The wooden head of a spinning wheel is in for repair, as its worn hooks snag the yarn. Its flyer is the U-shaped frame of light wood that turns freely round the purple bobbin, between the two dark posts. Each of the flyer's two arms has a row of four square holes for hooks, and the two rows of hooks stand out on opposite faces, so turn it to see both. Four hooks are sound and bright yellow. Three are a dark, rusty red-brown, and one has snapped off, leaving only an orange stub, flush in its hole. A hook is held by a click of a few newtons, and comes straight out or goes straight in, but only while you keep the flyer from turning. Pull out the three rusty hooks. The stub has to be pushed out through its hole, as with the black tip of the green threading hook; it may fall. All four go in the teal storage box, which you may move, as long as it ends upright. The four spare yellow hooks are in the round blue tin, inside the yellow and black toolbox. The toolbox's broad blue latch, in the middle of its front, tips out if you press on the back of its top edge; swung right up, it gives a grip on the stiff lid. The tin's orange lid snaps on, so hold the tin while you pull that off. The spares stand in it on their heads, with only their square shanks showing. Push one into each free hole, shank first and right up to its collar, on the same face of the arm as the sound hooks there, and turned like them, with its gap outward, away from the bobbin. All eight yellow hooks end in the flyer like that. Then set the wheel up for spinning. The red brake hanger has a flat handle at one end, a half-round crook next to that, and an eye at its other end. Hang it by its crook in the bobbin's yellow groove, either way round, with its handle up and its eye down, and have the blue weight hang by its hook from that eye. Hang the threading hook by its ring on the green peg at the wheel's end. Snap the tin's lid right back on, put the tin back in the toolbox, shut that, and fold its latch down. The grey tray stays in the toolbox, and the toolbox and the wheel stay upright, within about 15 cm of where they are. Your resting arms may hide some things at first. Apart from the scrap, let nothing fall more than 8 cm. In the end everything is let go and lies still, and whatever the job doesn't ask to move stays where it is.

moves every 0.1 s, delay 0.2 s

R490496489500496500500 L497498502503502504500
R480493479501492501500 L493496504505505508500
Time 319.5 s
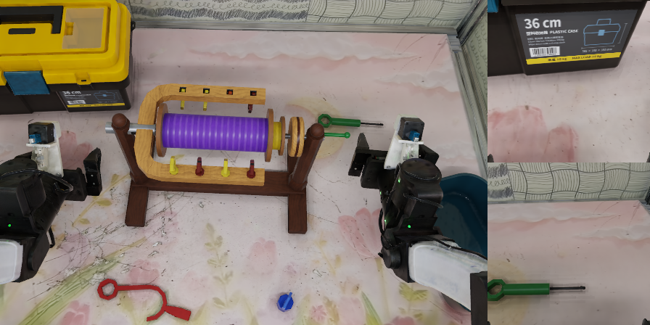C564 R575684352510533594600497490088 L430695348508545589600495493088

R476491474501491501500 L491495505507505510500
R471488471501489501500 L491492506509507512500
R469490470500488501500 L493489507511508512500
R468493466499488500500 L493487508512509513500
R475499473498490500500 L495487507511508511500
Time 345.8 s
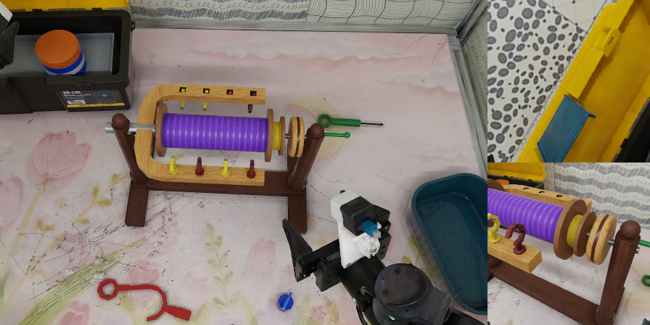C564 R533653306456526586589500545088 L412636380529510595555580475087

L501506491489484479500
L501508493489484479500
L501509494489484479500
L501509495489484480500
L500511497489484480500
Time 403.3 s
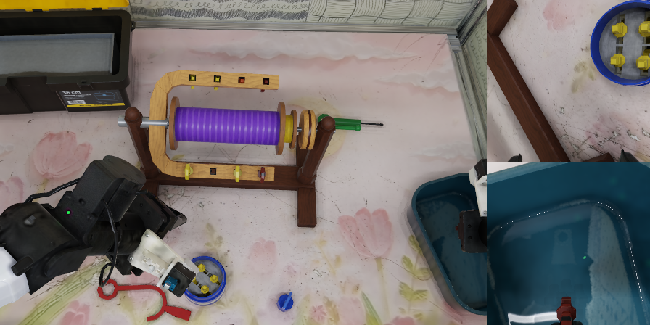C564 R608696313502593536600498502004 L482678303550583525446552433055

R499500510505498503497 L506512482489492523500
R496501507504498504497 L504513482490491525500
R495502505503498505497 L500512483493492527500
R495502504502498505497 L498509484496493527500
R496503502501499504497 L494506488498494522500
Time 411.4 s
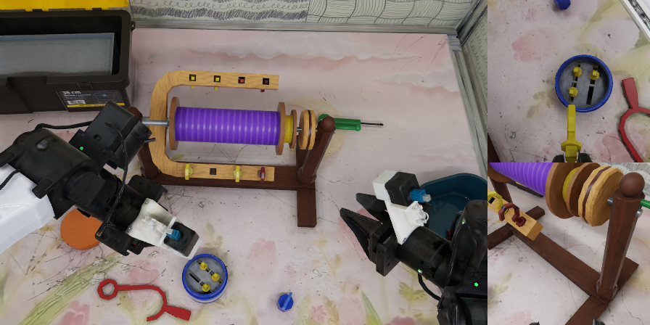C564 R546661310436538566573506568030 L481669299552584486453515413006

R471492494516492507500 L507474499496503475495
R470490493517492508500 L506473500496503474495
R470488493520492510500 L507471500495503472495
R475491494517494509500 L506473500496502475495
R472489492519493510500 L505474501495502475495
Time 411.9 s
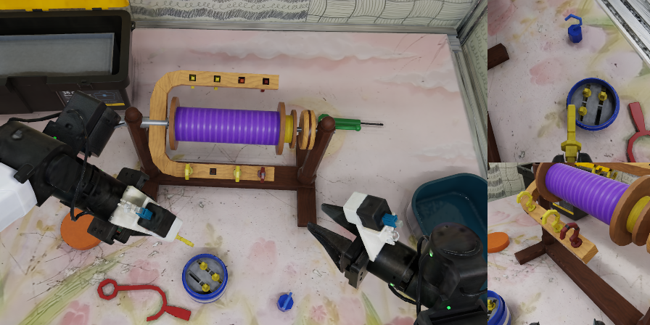C564 R533661306423524559561501579030 L481665301570569481458518411006

R469484492521492511500 L505475500494502474495
R474486493518493510500 L504477501495502477495
R473486492519493511500 L505482499496502483495
R471481490522493513500 L506484497499503488495
R474482489520493512500 L505486497499502490495
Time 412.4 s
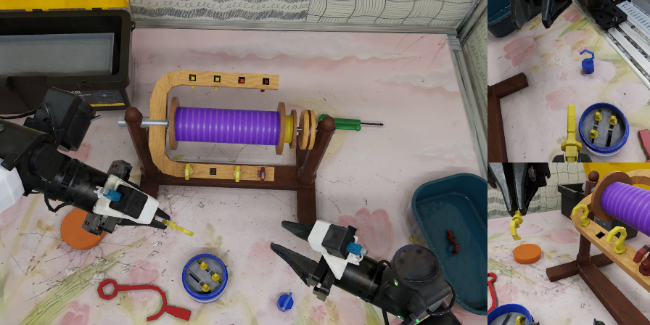C564 R520664300413511548548494588030 L480660303583551479464521409006

R474478489521493513500 L504488498500502492495
R477471491523495515500 L504489498499501493495
R476468488524494516500 L503491499499501494495
R486471489520496514500 L502493499500500496495
R491464493518499514500 L501496500
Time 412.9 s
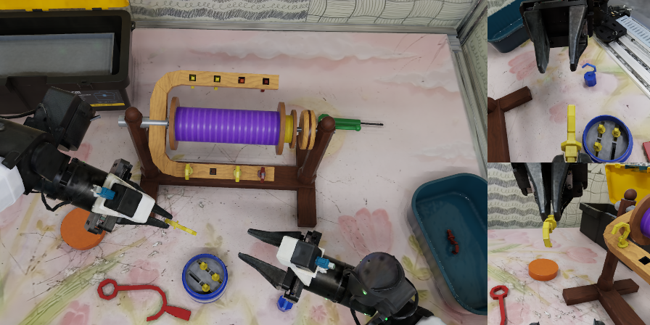C564 R507668297407502537537487592030 L481658302586545477464524410006

R493462496516500513500 L500498500
R490473498511500509500
R490479501508501507500
R492482500507501506500
R493484500506501506500
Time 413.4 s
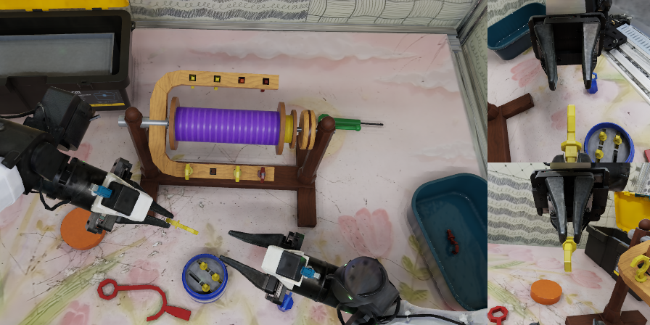C564 R501664296406491533534479592030 L482657302588542476464524410006

R493486500505501505500
R493486500505501505500
R494486499505500505500
R497488499504501504500
R500489498504501504500
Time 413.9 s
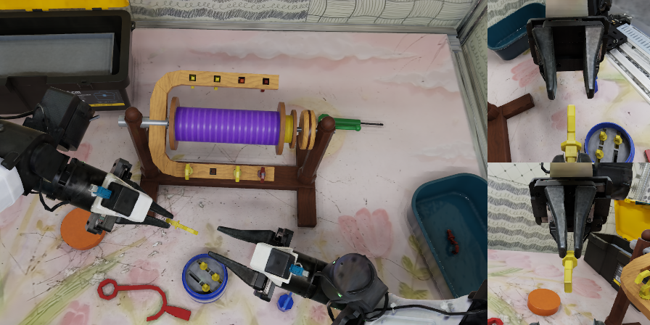C564 R497663297406488533534477591030 L482657302588542477464524410006

R501489497504501504500
R501490497504500504500
R501490497504500504500
R501491497503500503500
R501495498
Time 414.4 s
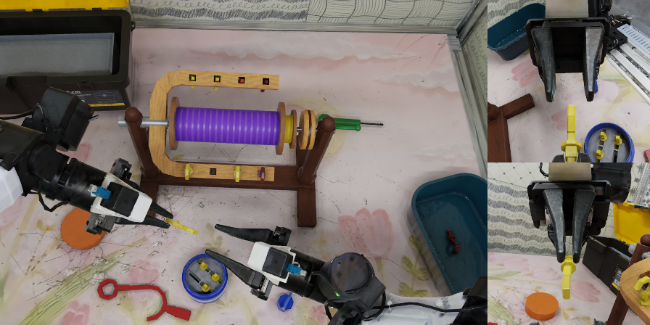C564 R497661297406487533535476591030 L482656302588542477465524410006

R501497499
R501498499
hold
hold
R495499502500500500506
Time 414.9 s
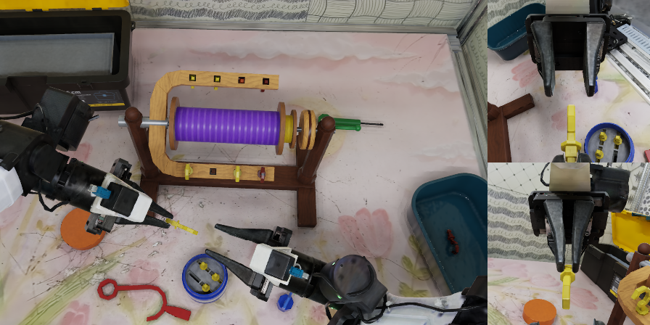C564 R497660297407484532536475590030 L482656302588542477465524410006

R489499504500500500506
R488499504
R487500507
R488501507
R487502507
R490504505
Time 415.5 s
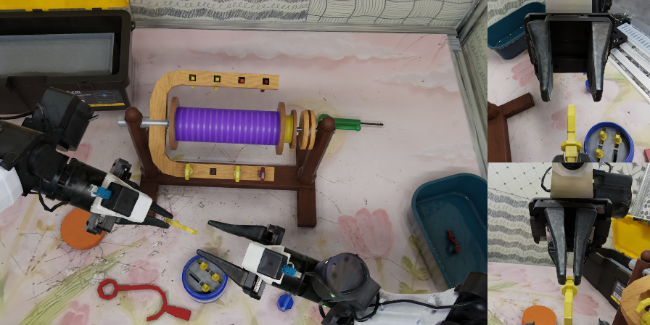C564 R494658297407482532536475590035 L482657302588542477464524410006

R491505505
R491505506
R488505506
R488505506498500498500
R490506505498500498500
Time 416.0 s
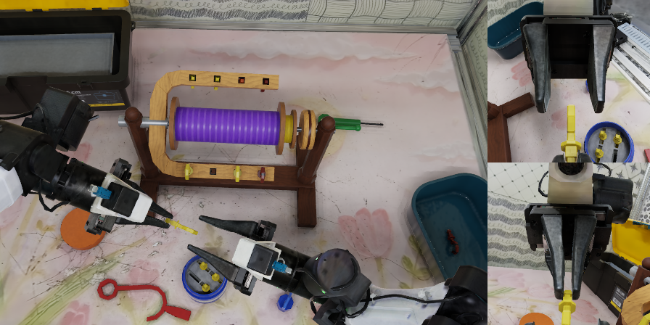C564 R491657299407481532536474590035 L482657302588542477464524410006

R494508504498500497500
R496509504497500497500
R496508503497500497500
R496508503497500497500
R496508503498500497500
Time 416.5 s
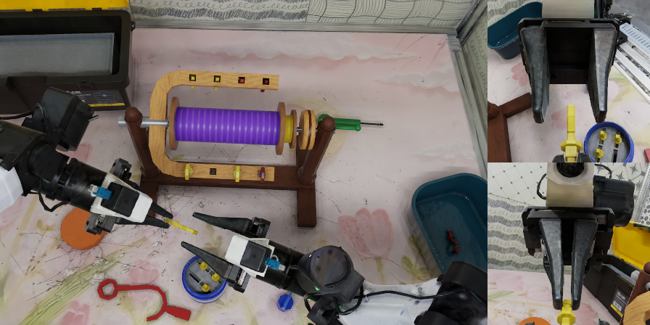C564 R489656299407481532536474590035 L482657302588542477464524410006

R497507502
R498506501
R499504501
hold
hold
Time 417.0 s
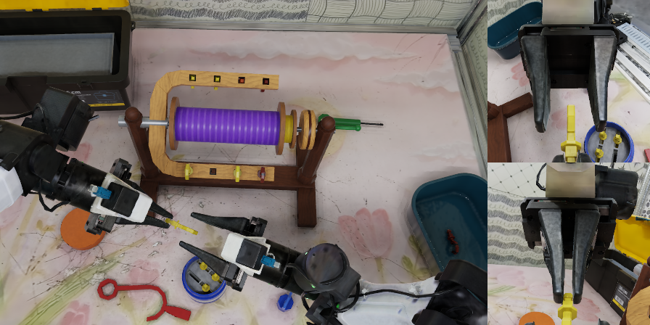C564 R488658300407484532536475590035 L482657302588542477464524410006

hold
hold
R500499500500500500465
R500499500500500500465
R500499500500500500486
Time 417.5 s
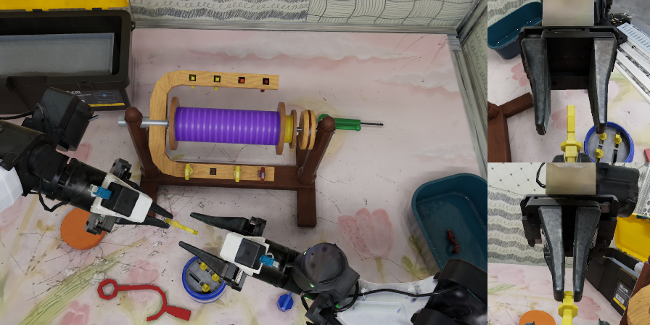C564 R488659300407484532535475590025 L482657302588542477464524410006

hold
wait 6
L501500500499501500540
L501500500499500500540
L501500501500500500540
R501497499 L501500501500500500523
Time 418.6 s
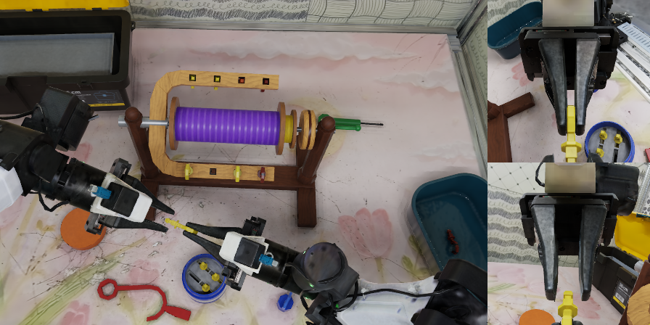C564 R488659300407485533536475590005 L482657302588543477465525410030

R501496499 L501500500500501500516
R501496499 L500500500500500500505
R501497500
hold
hold
